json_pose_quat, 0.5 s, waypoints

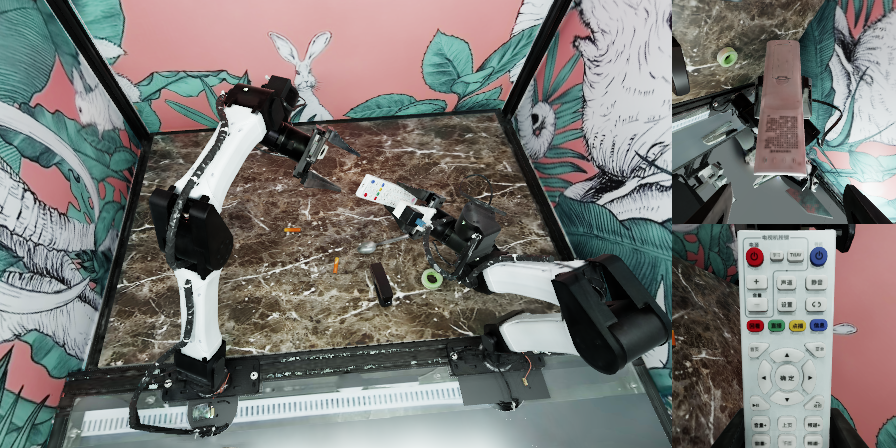R 306 -117 193, 71 70 -1, 53 -53 67, 48. L 321 -7 277, -32 -85 -42, 53 -52 67, 72. Camera -155 38 853, 52 -3 -85, -8 -100 -2
{"right": {"position": [0.306, -0.117, 0.193], "rotation": [0.015, -0.518, -0.487, -0.703], "gripper": 0.048}, "left": {"position": [0.321, -0.007, 0.277], "rotation": [0.461, 0.826, 0.161, -0.281], "gripper": 0.072}}

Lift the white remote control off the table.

{"right": {"position": [0.306, -0.117, 0.191], "rotation": [0.016, -0.524, -0.486, -0.700], "gripper": 0.006}, "left": {"position": [0.320, -0.006, 0.277], "rotation": [0.460, 0.826, 0.162, -0.282]}}
